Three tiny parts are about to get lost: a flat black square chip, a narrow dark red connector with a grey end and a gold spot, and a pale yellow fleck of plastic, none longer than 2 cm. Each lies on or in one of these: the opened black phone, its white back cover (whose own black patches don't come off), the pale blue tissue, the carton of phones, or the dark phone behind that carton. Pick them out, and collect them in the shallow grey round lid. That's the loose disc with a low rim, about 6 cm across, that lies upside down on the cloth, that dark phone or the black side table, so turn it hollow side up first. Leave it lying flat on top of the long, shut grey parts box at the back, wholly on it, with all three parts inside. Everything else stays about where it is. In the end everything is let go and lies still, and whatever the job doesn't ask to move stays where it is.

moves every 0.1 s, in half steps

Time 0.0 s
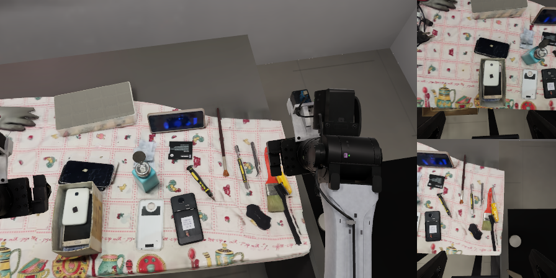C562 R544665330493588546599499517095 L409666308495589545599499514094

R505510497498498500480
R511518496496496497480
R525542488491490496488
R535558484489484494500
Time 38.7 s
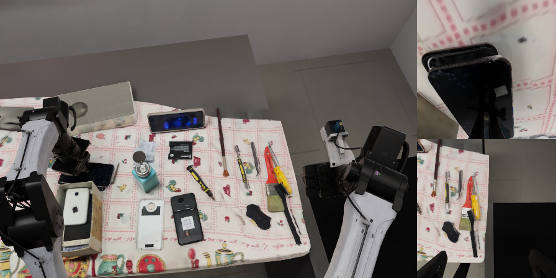C562 R565687328492588547599500517094 L412735348512599493528503596007

L484404511
L481408517509500506500
L479430516511500506500
L482462507507500505500
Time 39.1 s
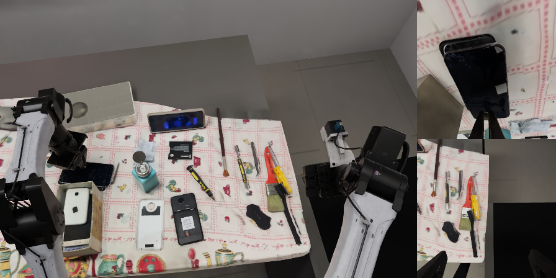C562 R565687328492588547599500517094 L412727348513599491528505596007

L481466513509500508500
L480468521513500508500
L477468524515500509500
L480472523515500507500
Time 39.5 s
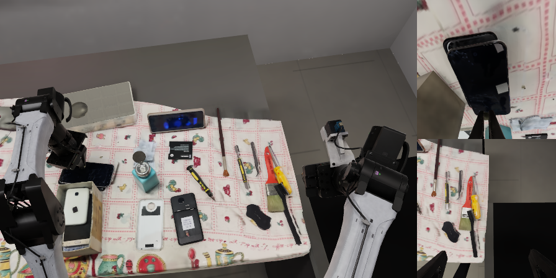C562 R565687328492588547599500517094 L412726348513599491528505596007

L485478517511500506500
L487482514509500506500
L490484512507500505500
L491488506506500503500
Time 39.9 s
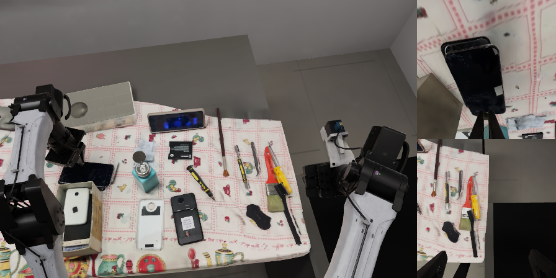C562 R565687328492588547599500517094 L411724350511599494528503596007

L493490503
L496492501
L498492500
L498492500
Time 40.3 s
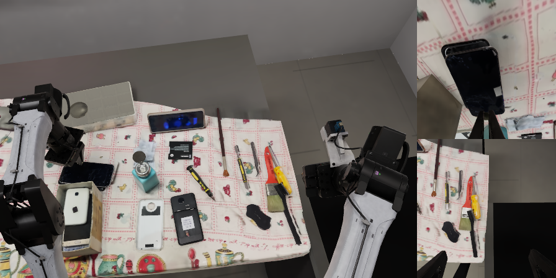C562 R565687328492588547599500517094 L411724350511599495528502596007

L500494500
hold
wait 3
L499502504502504502500
L499500508504506503500
